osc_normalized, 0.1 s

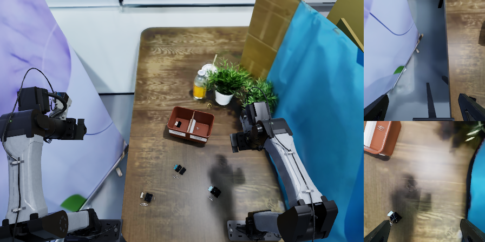R 280 -274 205, 29 1 -96, 12 -99 3, 91. L 274 352 312, 46 0 -89, 0 -100 0, 92. Camera -111 -20 965, 55 -1 -84, 0 -100 1

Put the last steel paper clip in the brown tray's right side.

[0.001, -0.002, -0.001, 0.000, 0.000, 0.000, -1.00, 0.000, 0.000, 0.000, 0.000, 0.000, 0.000, -1.00]
